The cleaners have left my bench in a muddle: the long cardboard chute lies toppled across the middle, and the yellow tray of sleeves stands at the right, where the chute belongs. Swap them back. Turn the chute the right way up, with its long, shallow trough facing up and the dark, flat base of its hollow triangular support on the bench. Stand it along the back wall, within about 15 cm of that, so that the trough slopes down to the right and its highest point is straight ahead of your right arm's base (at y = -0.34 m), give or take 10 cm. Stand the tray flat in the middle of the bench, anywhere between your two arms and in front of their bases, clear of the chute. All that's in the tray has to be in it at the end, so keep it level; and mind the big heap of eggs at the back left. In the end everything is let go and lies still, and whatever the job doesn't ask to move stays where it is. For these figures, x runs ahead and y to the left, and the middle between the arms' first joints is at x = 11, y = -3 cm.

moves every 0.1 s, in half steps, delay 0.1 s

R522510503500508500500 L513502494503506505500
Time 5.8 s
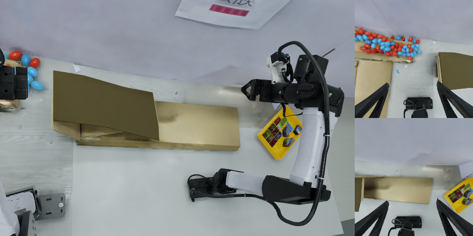C562 R630654336494589545599501511092 L456651312496588548599499510092

R542520504502514500500 L526506486507512511500
R564530507502522498489 L539506479512518518493
R572530504504526499489 L544502474517520523493
R574528502506528499495 L542502472517520525500
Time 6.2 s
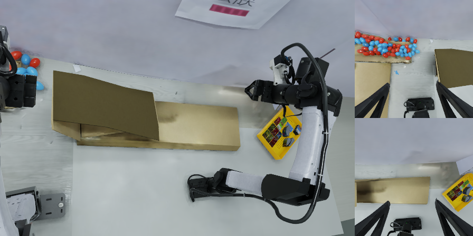C562 R638659337498589545600501502084 L462653310496586551600503503087

R549514499506518499500 L523502481510512518500
R549512497506518499493 L521504483510510518495
R560514502506520497493 L526508486511514520495
R574524502506526497500 L538510477513518524500
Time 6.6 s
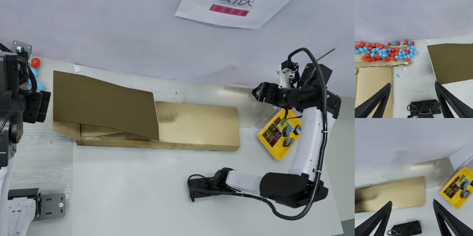C562 R648663338505589546599500489077 L468654306494582557599513492083

R551518499504518499500 L521502483512508518500
R551524499502520498492 L518502484512506518495
R562528505504522499492 L524504485513508520495
R576538505502528498500 L533508480515512522500
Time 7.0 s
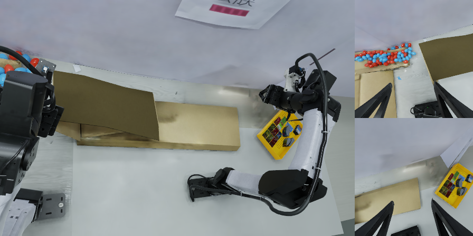C562 R658667339511587548598500478070 L475655303493578562596523481079

R554532502500522500500 L514500486514504516500
R552534501500522502492 L512500488516502516495
R562536505502526500492 L522500487518506519495
R576544505502530500500 L533506482517512521500
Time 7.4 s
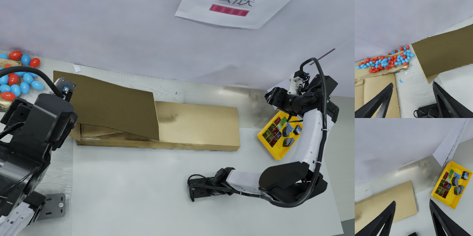C562 R668672340517586548595499468062 L482656299494573568590533473074

R553538499500522502500 L513500492516502514500
R553538497500522502492 L509500491518500515494
R560538502502524500492 L518502488518504519494
R572550502502530500500 L529506484519510521500
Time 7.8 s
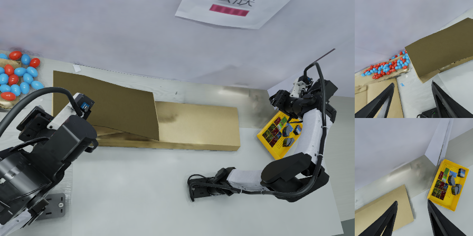C562 R678678341523585547591499458055 L488658296495569573584542466069

R551542497500524502500 L511500491516500514500
R551542497500522502492 L513502496518500515500
R559542500502524500492 L521504495520504517500
R570554502500526502500 L532510490519510521500
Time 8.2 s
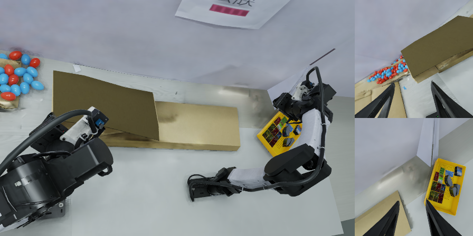C562 R687685342528585545586499449047 L494659293496563577577551461068

R549544497497522504500 L519504497516504514500
R549544497500522502492 L520502499518504515492
R557544500502522498492 L525506497520508515492
R567560497502524500500 L535512495519514521500
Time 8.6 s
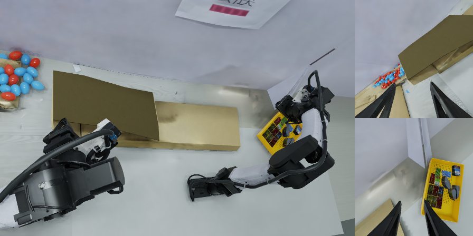C562 R696692343532584543581499441040 L499661291498558581568560459063

R546552492497520504500 L522506499516508514500
R543550494499520504493 L524504499518508513500
R553550499502520500493 L533506499520512515500
R563562499502522500500 L543512496522516517500
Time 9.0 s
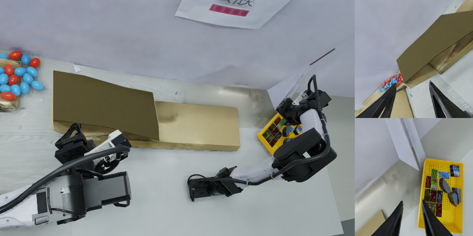C562 R704700344536584541576500435033 L504664290499553585558569457061

R557568494500522502500 L553518495523522523493
R551562495500520502500 L559520496526528528493
R533540495500514502500 L561524498530532534493
R519520495500510502500 L559528500530534543500
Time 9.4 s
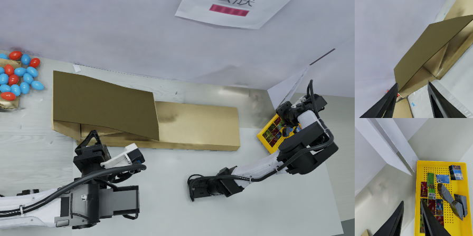C562 R713710344539584538570500429032 L515669288507546589546577457054

R512502498502508498500 L554528502530534549495
R512496500502508498500 L554532504531534553500
R510498497502506498500 L554536506531536555500
R508498497500506500500 L551542507532536559500
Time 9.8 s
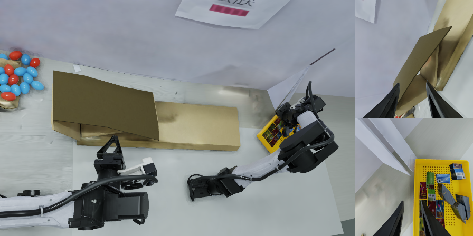C562 R714711344539584537569500428032 L528675288519535592530587461049

R508498497 L549546509531536565495
R508498497500506500500 L543550508531534567495
R508498497502506498500 L527542506522526560500
R508498497502506498500 L523538507519522553500
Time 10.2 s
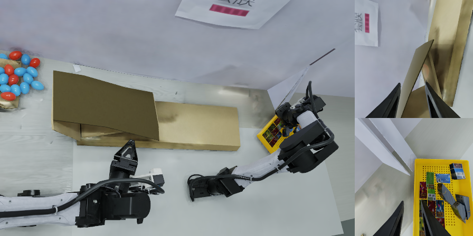C562 R714712344539584537569500428032 L538681289530526592508595471045

R508498499 L527532508515520538500
R508498499 L525532508513520534500
R508498499 L519532507512518532500
R508498499 L516526504508514527500
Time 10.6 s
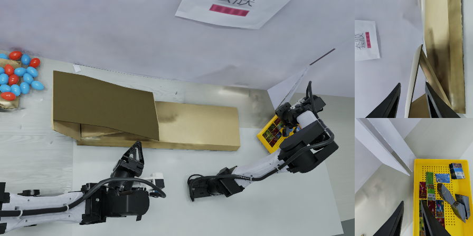C562 R714711344539584537569500427032 L543684289535523591491597479045

R506498499 L516522504507512523500
R506498499 L514520504506510517500
R504500499 L513518506506510515500
L511520506504508515500
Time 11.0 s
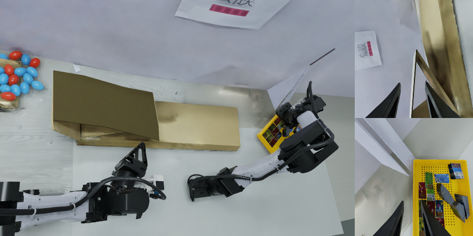C562 R714711344540584537568500426032 L546687290538523590481597484045

L511520506504508515500
L508514503503506510500
L501510504501504506500
L499508504
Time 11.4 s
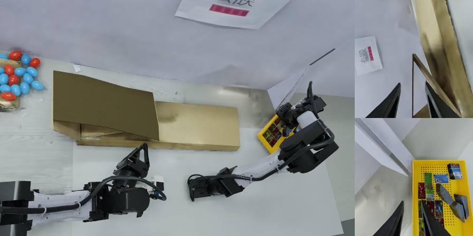C562 R715711344540584537567500426032 L548689290540523589476596486045

L497506504
L497506504
L497506504
L497506504
L497506504
L497506504
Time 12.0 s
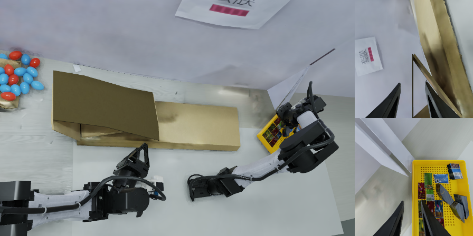C562 R715711344540584537567500426032 L548689290541523588475596486045

L499504504
hold
hold
hold
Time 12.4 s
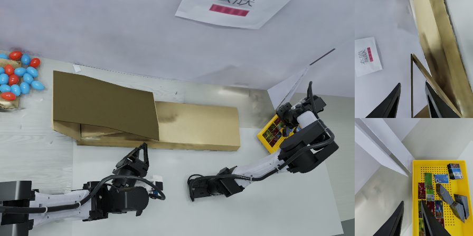C562 R715711344540584537567500426032 L548690290541523588474596486045

hold
L504502515500500500494
L510504530500500500494
L512510542502502502492
L517510541499504504495
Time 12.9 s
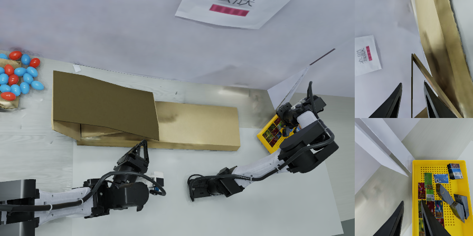C562 R715711344540584537567500426032 L548690294540522589476596486039

L517510535499506506500
L520504527499506504500
L523496521
L524490517
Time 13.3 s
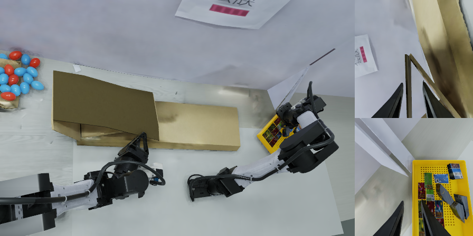C562 R715711344540584537567500426032 L548693300538524589473595486035

L524484517501504494500
L524482517501502494500
L524482519501502494500
L524482519503502494500
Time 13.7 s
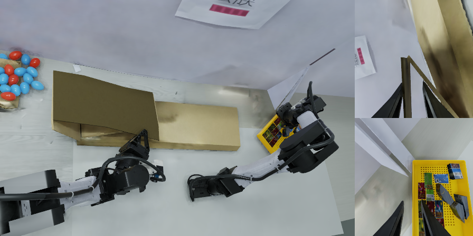C562 R715711344540584537567500426032 L549694303539525589472595485035

L520482515503502494500
L519482509
L518480504501502494500
L516478504501502494500
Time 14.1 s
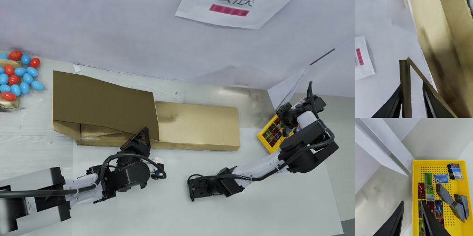C562 R715711344540584537567500426032 L550695304539525589472595486035

L516480504501502494500
L514480504501500494500
L514480504503500494500
L514480504503500494500
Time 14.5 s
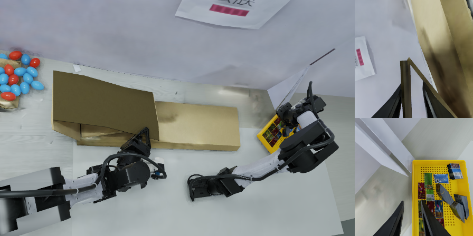C562 R715711344540584537567500426032 L550695304540525588472595486035

L514480504503500494500
L514480504
L514482504
L514482504
L512482504
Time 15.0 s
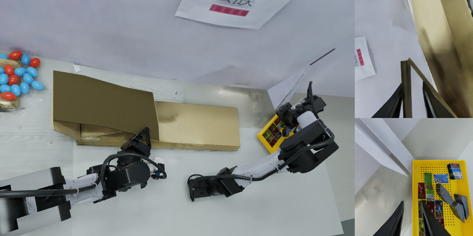C562 R715711344540584537567500426032 L550695305540525588472595486035

L512480504
L512480504
L512480504
L512480504
L512480504
L510482501
L508488501
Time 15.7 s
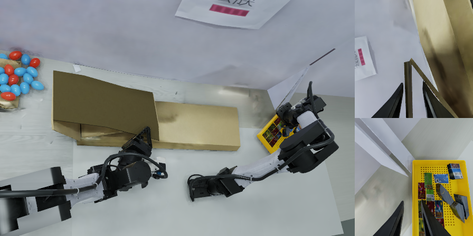C562 R715711344540584537567500426032 L551693305540524588473595486035

L504494501
L504496499
L502496498
L502496498
L502496498
L502496498
R500514500 L504494499500502498477
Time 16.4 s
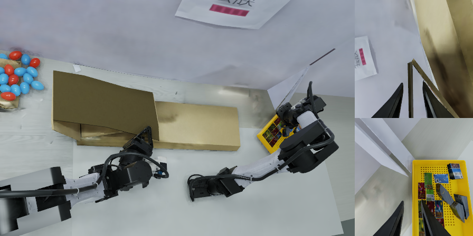C562 R715711344540584537567500426032 L552693305540523588474596487035

R498526500 L504492501500502498477
R496552497 L504492501500500498483
R494568497 L502492500500500498493
R492564497 L500494500500500500493
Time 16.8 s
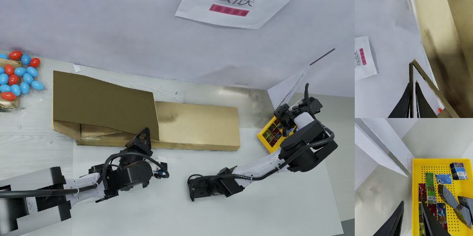C562 R715716344541583538567500426032 L552692305540523589474596487006

R492552497
R496526499 L498474500496500499500
R498508502 L498450502492500499500
L497426510486498496497
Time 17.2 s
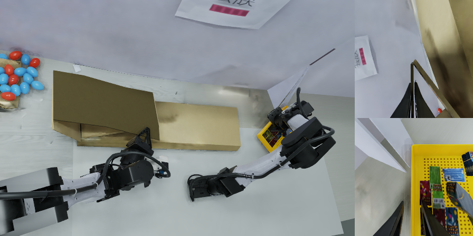C562 R714724343540584537567500426032 L552691305540525588474595485004

L498418516483498494497
L500426514485498490497
L500432514486498486497
L500436516484496484497
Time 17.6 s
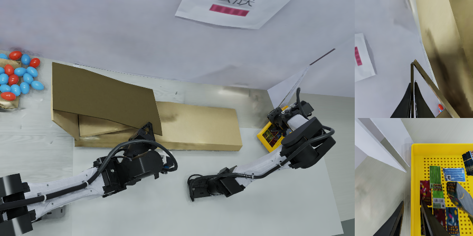C562 R714724343540584537567500426032 L551683307538536585472592474004

L502434516484496482497
L502438514488496482497
L503446508492498483497
L503446506494498483497
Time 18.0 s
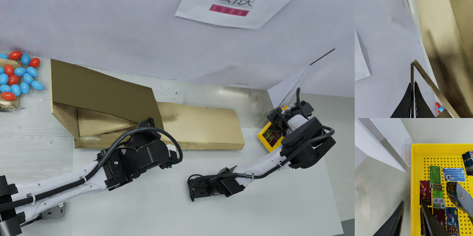C562 R714724343540584537567500426032 L551679309537544582473589464004

L501444506496496483497
L503440508496496483497
L503440510497496481497
L502440512497496481497
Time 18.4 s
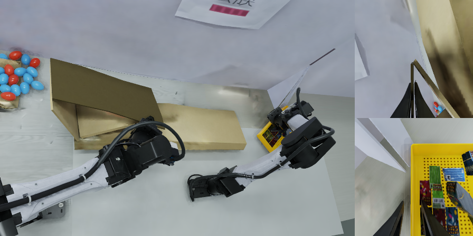C562 R714724343540584537567500426032 L551677310537548579474587459004

L503442510499496482497
L503446508501496482497
L503450506502494482497
L501452506504494482497
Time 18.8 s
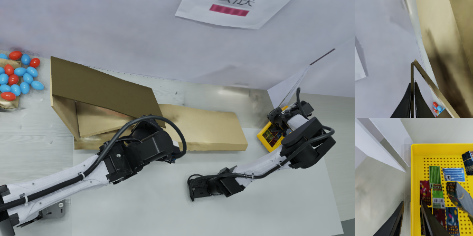C562 R714724343540584537567500426032 L551675310537551577474586456004

L501452508504494482497
L501452508506494483497
L501452508506494483497
L501452508506492483497
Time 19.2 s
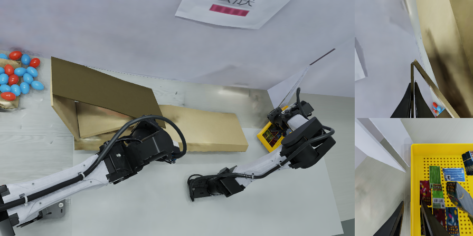C562 R714724343540584537567500426032 L551675310538552577474586455004

L501452508506492483497
L501452508506492483497
L501452508506494483497
L501452508506494483497
L499454508506494485497
L499456508506494485497
